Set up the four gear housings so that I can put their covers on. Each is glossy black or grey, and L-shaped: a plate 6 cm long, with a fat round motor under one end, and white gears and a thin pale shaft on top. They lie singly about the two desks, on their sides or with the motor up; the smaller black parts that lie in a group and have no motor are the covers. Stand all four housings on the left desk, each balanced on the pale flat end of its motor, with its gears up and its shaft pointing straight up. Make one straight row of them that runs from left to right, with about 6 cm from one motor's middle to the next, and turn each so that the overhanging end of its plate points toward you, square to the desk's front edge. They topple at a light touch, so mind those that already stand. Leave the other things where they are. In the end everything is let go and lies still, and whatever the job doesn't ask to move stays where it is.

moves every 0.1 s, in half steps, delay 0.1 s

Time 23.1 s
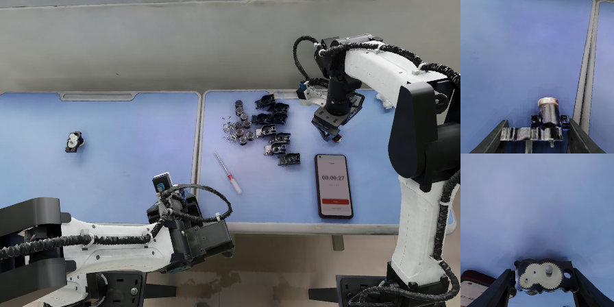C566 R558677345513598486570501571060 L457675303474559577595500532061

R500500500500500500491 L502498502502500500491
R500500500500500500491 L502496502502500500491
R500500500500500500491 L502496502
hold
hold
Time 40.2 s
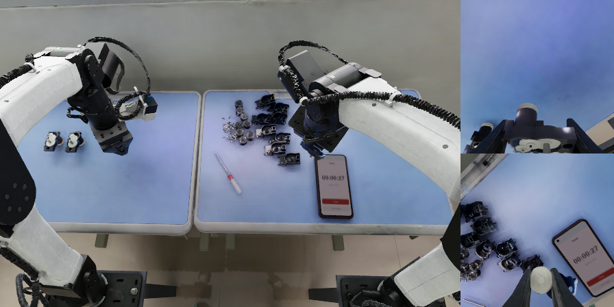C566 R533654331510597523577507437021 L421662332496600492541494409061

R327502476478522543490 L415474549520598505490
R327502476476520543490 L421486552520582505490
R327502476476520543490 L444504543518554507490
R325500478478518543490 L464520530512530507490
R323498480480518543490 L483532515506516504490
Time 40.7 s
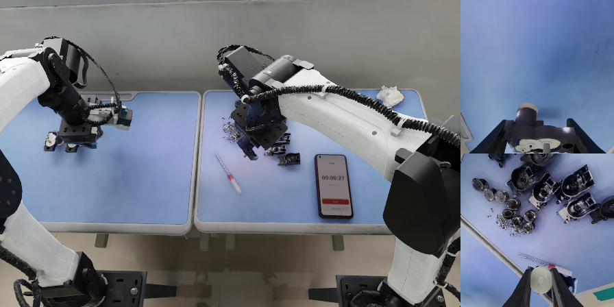C566 R501655331486598515569521431021 L408663338495600501503501400061

R321498484480516543490 L490536507502510504490
R332500489484516541490 L492534506502506504490
R348504492486514539490 L492528506
R380518491488510529490 L492522506502504504490
R400528494491508526490 L492518508
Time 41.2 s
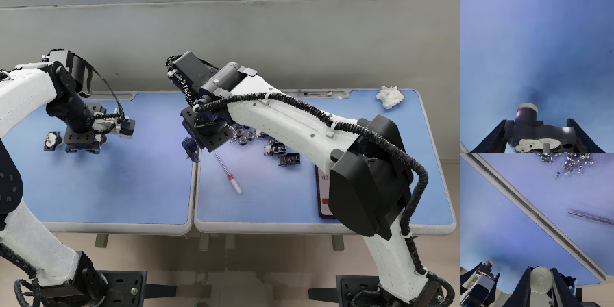C566 R471657331464593510559531425021 L408670337495600502499502400061

R432542494493506516490 L492512506500504504490
R456548494495504510490 L492510502498504504490
R474546491496502504490 L492504502
R485552485 L492502502
R491554481492502498490 L492500502
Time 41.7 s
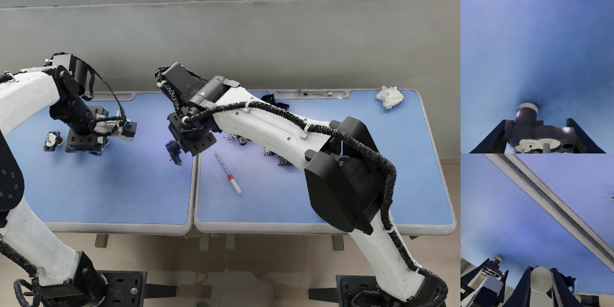C566 R462664332456590510555535424021 L408673338495600502498501400061

R493554480492502498490 L492500502
R495546478492502498490 L492500502
R495538478492502498490 L492498502
R493526480492502498490 L492498502
R491518481492500498490 L494498502
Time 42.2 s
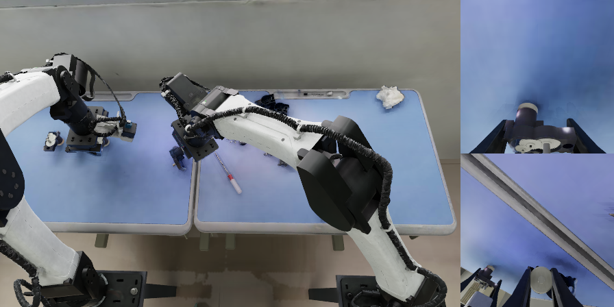C566 R463670331457590509555533423021 L407673337494600501497501400061

R491518481492500498490 L496496502
R491518481492500498490 L498496502
R491514481494500498490 L498496504
R493508484 L498496504
R495502488 L498496502
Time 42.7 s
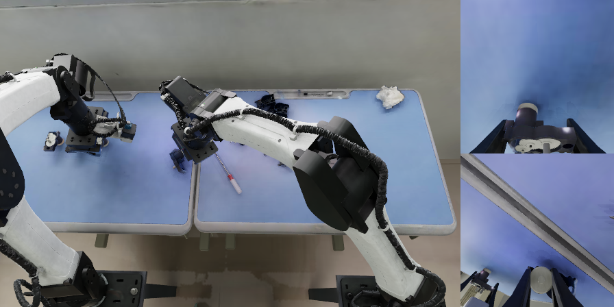C566 R462672330458591507555531423021 L407673337493600501497501400061

R498498494 L500496504
L502496504
L502496502
hold
hold
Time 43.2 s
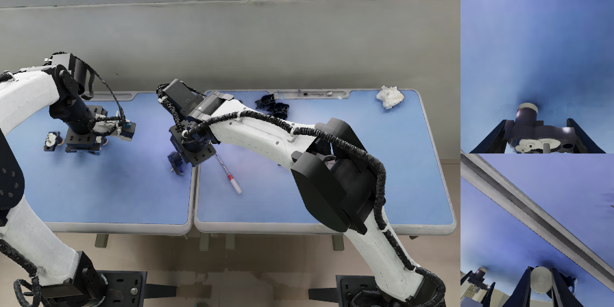C566 R461672329458591506555531423021 L407673338493600502497501400061

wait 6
R502500502500500500524 L500500498498498498532
R500500502500500500524 L500500498500498498532
R500500502500500500520 L500500498500500500520
hold
R504504500
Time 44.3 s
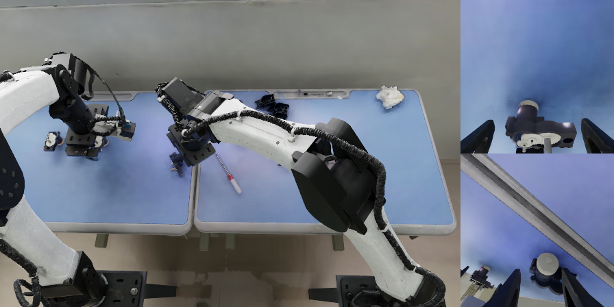C566 R461672329458590507555532423044 L407672338493600501497501400091

R504504500
R504504500
R504498500 L502494500
R504492500 L502486500
R512470495 L504462494498498498500
R518448493498500498500 L509436488496498496500
R541410484500498500540 L543408490506486470495
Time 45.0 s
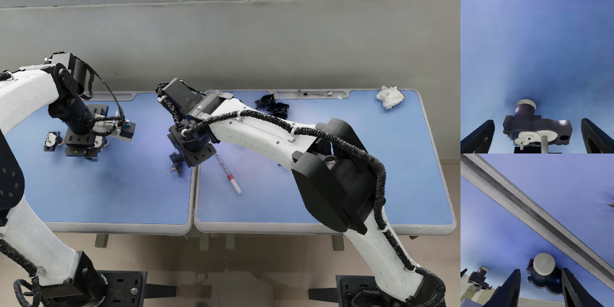C566 R462672328459591505556529422044 L407671337493600499497499400091

R557370479502498504540 L577392488517474447495
R598356465508498508523 L615404488530464422500
R633364455509496511500 L635422491539456406500
R662398437506496504500 L647452482540456398500
R662424433504494502500 L649464492542456394500
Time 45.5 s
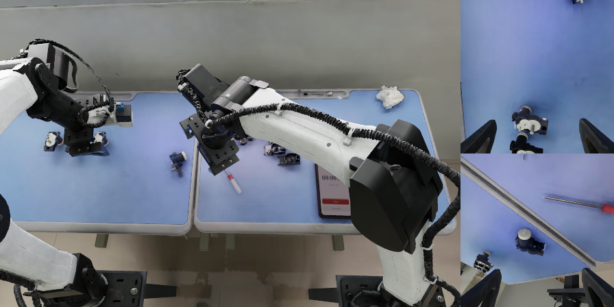C566 R482653320459591505554528421085 L424658331530595513519508402087

R648444434504494502500 L644456500546460396500
R636452435502492502500 L640444508552462399500
R597460453506494504500 L632456505545470414500
R568468468506494504500 L620470499536478426500
R535482480506494502500 L584492501519488451500
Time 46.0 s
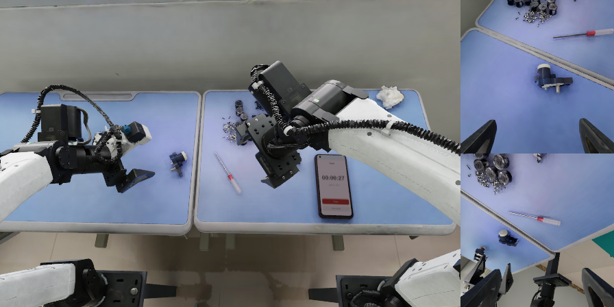C566 R504645312459591506553529420085 L445662321562570535546504411087

R521490485504494502500 L554508499506496470500
R515494487504494502500 L529490516509500482500
R513492489 L521486515511502487500
R513490491 L515482513513504489500
R513488491 L515480511513504491500
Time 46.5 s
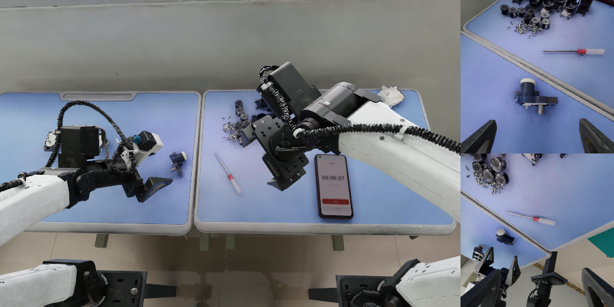C566 R507645310459591505554529421085 L452666319567564537551496414087

R510490493 L516482509511506491500
R504492496 L516482507511506491500
L514484507510504493500
L510488507508504494500
L506492506506502496500
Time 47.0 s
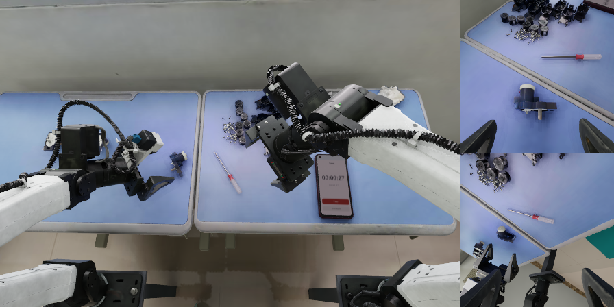C566 R508643309457590506555532423085 L454665319570560538550497413087

L502494506
L500498504
hold
hold
hold
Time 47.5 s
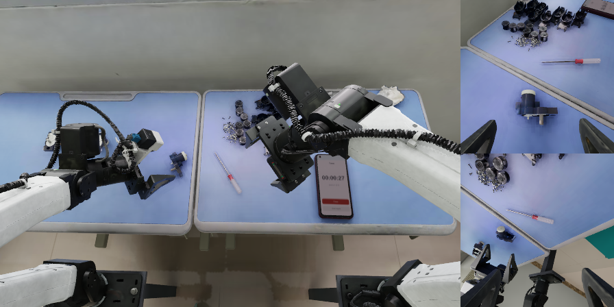C566 R508643309457590506555532423085 L454664320571558539549499413087

hold
L502506502
L506512504
L515520517504496500500
L523526527508494500500
L520526531510494503500
L514522539512492503500
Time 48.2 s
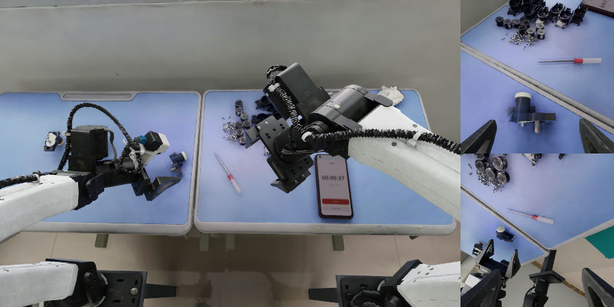C566 R508643309457590506555532423085 L458668320573558537548496412087

L506516534512492503500
L505520526508492504500
L503518518506494504500
L501518514504494504500
L499516510502494504500
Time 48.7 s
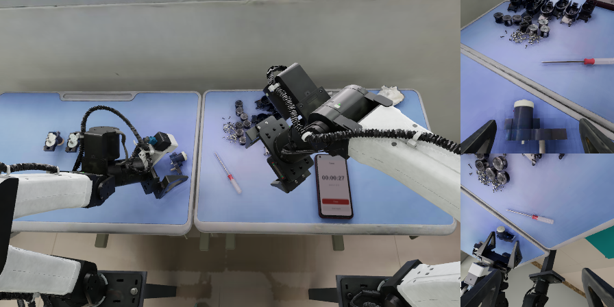C566 R508643309457590506555532423085 L460673323572557539549497413087

L498516506502496506500
L498510508502496506500
L496506508502496506500
L494504508502496506494
L494502508504496504494
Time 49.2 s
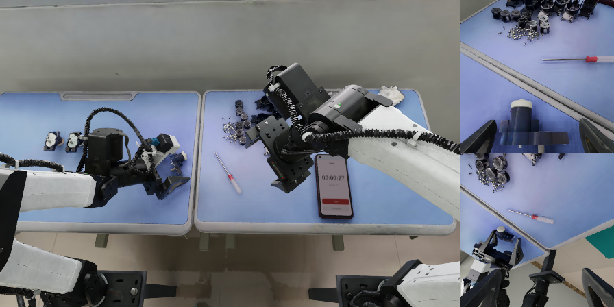C566 R508643309457590506555532423085 L461674323572558538549497413085

L494504508504496504492
L494504508502496504494
L496504506502496504492
L496502504502498504495
L498502504502498502477
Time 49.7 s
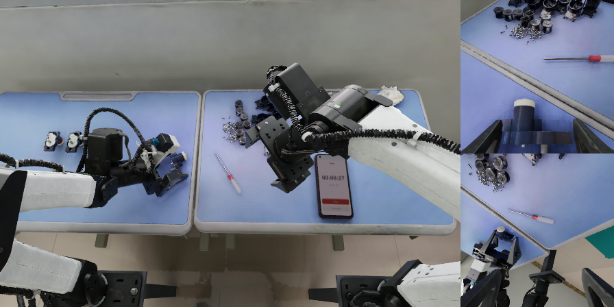C566 R508643309457590506555532423085 L460675324571558540550498413073

L500500502500500502479
L502500500500500500490
L502500500500500500491
L500500500500500500491
L500500500500500500491
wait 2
L500488500
L500478500
L489464479485506519490
L478448459470510538490
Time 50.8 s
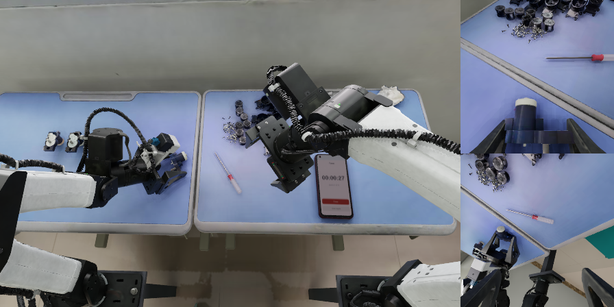C566 R508643309457590506555532423085 L460675324569560540551498414061

L445438449460526574490
L408450433448538601490
L381474447447540617490
L366480463451544625490
L363482480455544626490
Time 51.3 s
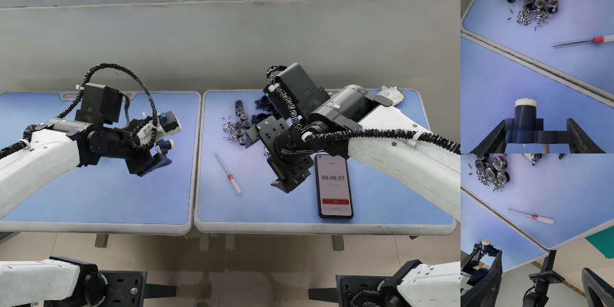C566 R508643309457590506555532423085 L452661327541588525539508408061

L363482486459542622490
L366482491461540618490
L370474503466538614490
L381482513472534605490
L393488522477530597490
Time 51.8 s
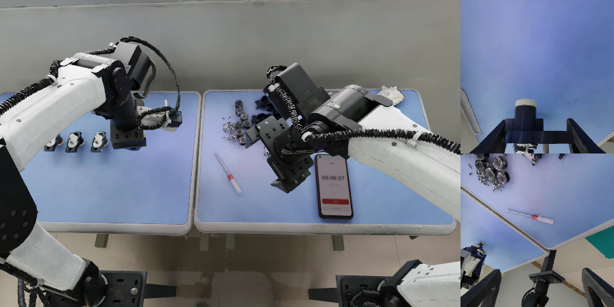C566 R508643309457590506555532423085 L433659335480598509511511401061

L417510515482522569490
L437526513487514545490
L458528500491508526490
L470534494491506516490
L475536485489504513490
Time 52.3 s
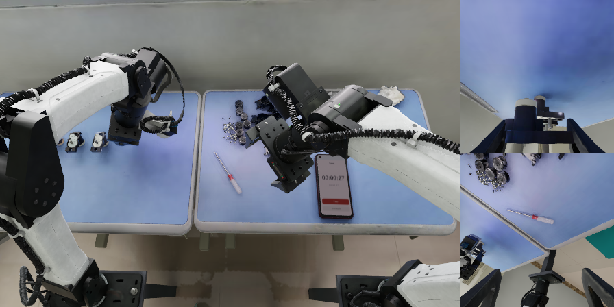C566 R508643309457590506555531423085 L424664340452588508499508400061

L477534483489504511490
L477526483489502511490
L479520483489502511490
L479514483487502511490
L477510479487502511490
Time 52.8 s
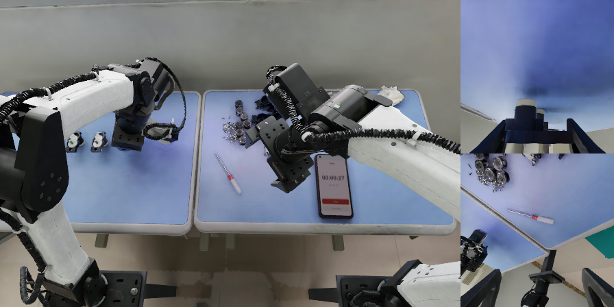C566 R508643309457590506555531423085 L424670340451587507498507400061

L477506479487502511490
L477502479487502511490
L479500481487502511490
L479500481487502511490
L479500481487502511490
L479498481487502509490
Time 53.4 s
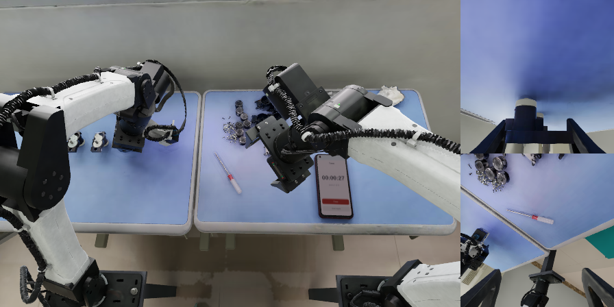C566 R508643309457590506555531423085 L423672340451587507498506400061

L481496481487502509490
L483496481490502507490
L487498483492500506490
L493498488494500504490
L496500492
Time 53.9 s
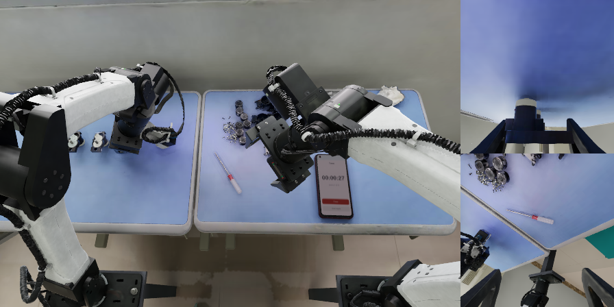C566 R508643309457590506555531423085 L421671338448585504497503400061

L498500494
hold
hold
hold
hold
L500500500500500498532
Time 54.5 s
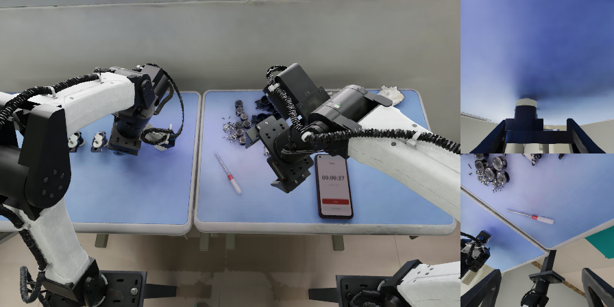C566 R508643309457590506555531423085 L421671337447585503497501400061

L500500502500500498532
L502500502500500498520
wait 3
L504496500
L506490500
L508472494498500500500
L513452489496500500500
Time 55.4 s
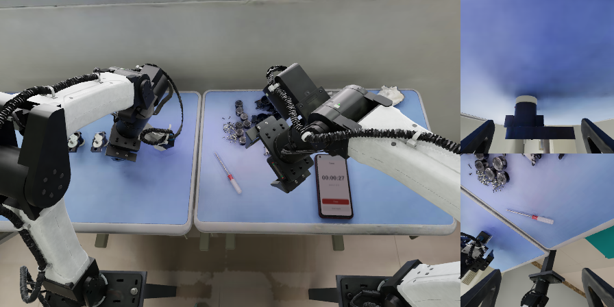C566 R508643309457590506555531423085 L420671337447585502497500400091

L519418481492498502500
L523388475492496504500
L533370482498498500495
L537364486502498498495
L534386500510496495500
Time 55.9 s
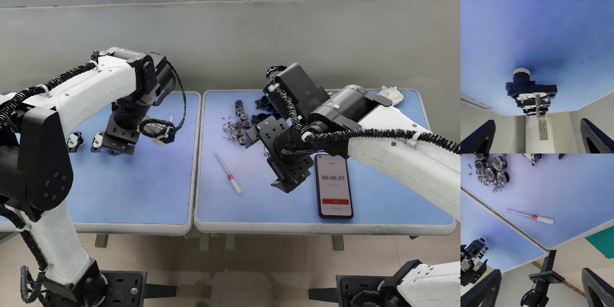C566 R508643309457590506555531423085 L423658336444583497496494400088

L532412508516496493500
L520446501512496493500
L514462497508496494500
L512468497508496494500
L512470499510496493500
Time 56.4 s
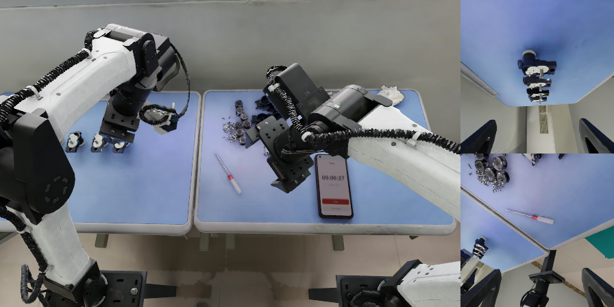C566 R508643309457590506555531423085 L426648337445583499496497400087

L512474499510498493500
L512474501510498493500
L512476501510498493500
L510480501508498494500
L506490500
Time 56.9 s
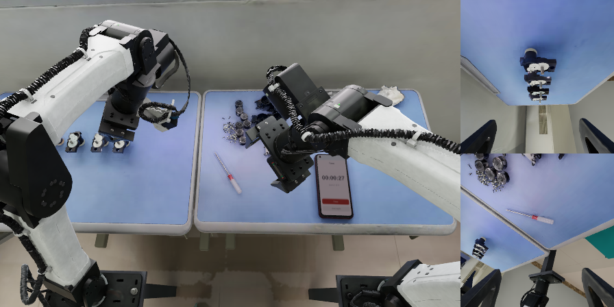C566 R508643309457590506555531423085 L427646337446584502497500400087

hold
hold
hold
hold
hold
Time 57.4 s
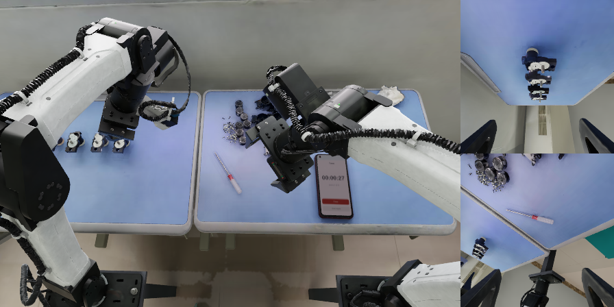C566 R508643309457590506555531423085 L428645337447585503497502400087

hold
hold
hold
hold
hold
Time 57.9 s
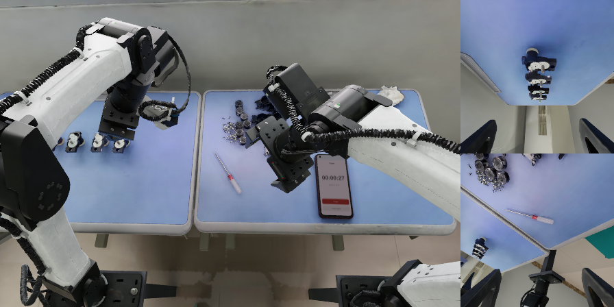C566 R508643309457590506555531423085 L428645337447585503497502400087

hold
hold
hold
hold
hold
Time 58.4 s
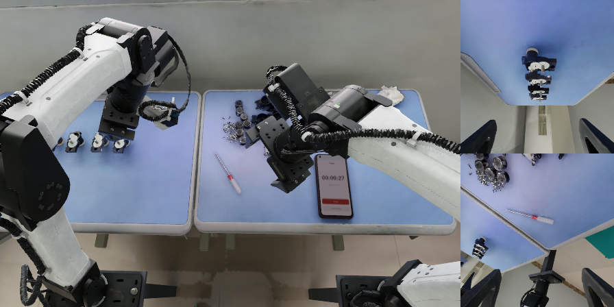C566 R508643309457590506555531423085 L428645337447585503497502400087

done
